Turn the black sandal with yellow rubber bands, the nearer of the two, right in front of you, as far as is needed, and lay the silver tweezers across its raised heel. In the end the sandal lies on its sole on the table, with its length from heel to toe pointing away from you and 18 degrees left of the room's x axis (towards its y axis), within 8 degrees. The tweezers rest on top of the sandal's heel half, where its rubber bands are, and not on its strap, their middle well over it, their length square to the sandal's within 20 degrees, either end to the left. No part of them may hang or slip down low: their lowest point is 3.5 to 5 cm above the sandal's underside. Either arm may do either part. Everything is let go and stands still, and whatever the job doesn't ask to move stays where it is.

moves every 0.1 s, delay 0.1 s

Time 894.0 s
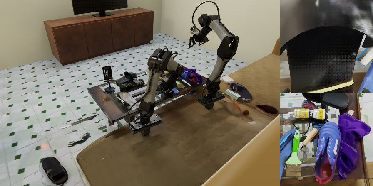C535 R609635599476587542587501549093 L554707550478590536585500553071

L496501500
L496501500
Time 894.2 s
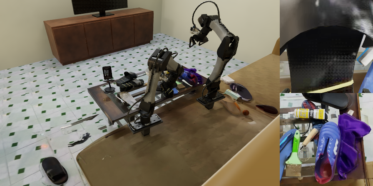C535 R609635599476587542587501549093 L553707550477590536585500553071

L496501499
L496501500
L496501500
L497501499
L497501499
L497501499
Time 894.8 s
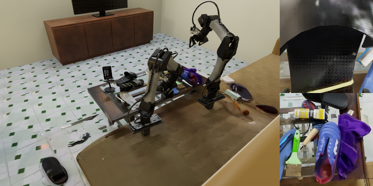C535 R609635599476587542587501549093 L553707550477590537585500553071

L497501500
L498500500
hold
L499500500500500501524
L500500500499500499524
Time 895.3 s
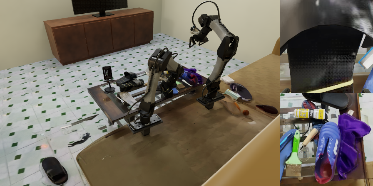C535 R609635599476587542587501549093 L552707551475589538584501554074

L503500499499500498517
L509497498499502495500
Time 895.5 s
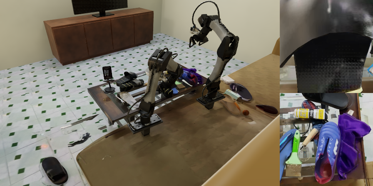C535 R609635599476587542587501549093 L550708551472588537583504555093

L512497498499502495500
L511497498499502495500
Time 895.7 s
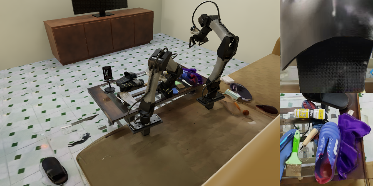C535 R609635599476587542587501549093 L550708551471588537583504555093

L510487499499502495500
L509477500500501496500
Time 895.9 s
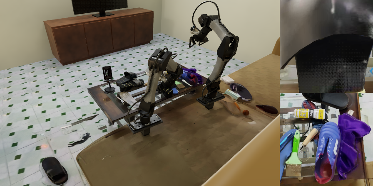C535 R609635599476587542587501549093 L550708551472589536584504555093

L508461501501501497500
L508448503502501497500
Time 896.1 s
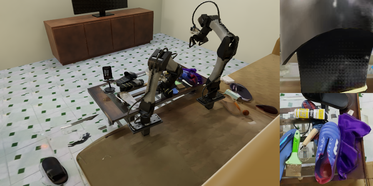C535 R609635599476587542587501549093 L550707550473590535584505554093

L502435502501500496500
L495429498498499496500
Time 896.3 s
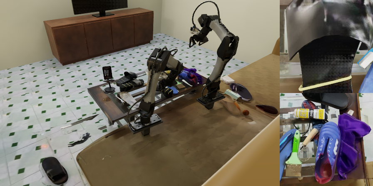C535 R609635599476587542587501549093 L551699551474589536584502554093

L472443490494499495500
L450458483491498495500
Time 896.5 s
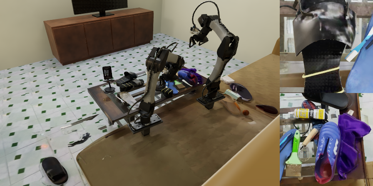C535 R609635599476587542587501549093 L552689552477590537584500554093

L432480477488497495500
L430495475488499495500
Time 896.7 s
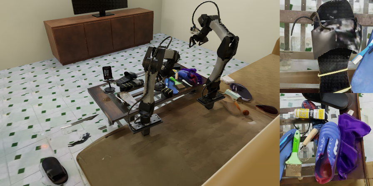C535 R609635599476587542587501549093 L542682551478592534582499557093

L434504476488501494500
L438505479489502492500
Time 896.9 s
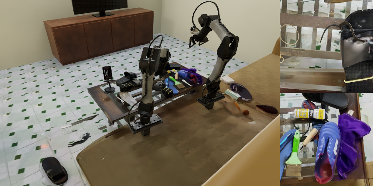C535 R609635599476587542587501549093 L529681547478594527579501561093

L440502482491503491500
L441501483492504491500
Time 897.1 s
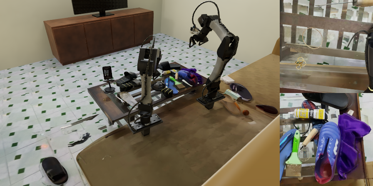C535 R609635599476587542587501549093 L517683544480596520578503563093

L441501483492504491500
L442501483492505490500
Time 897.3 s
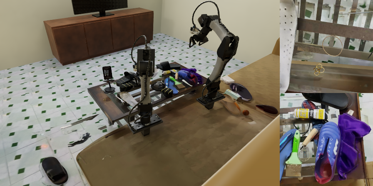C535 R609635599476587542587501549093 L505683541483597515576503565093

L443504484493505490500
L445506487493505490500
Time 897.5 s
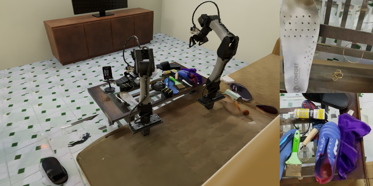C535 R609635599476587542587501549093 L494684537487599510575503567093

L453511493494506491500
L460514496496506492500
